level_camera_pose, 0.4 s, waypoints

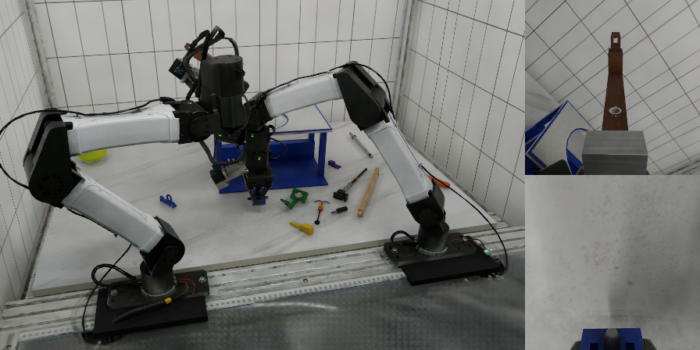R -18 640 1028, -3 100 1, -21 -2 98, 32. L -100 324 980, -23 0 97, 59 -79 14, 24. Camera 685, 0 49 87, 100 0 0
R496660507497600501479498598032 L475581495477500597559421514024

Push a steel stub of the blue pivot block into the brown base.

R500641511468595504490493599000 L475581495477500597559421514000
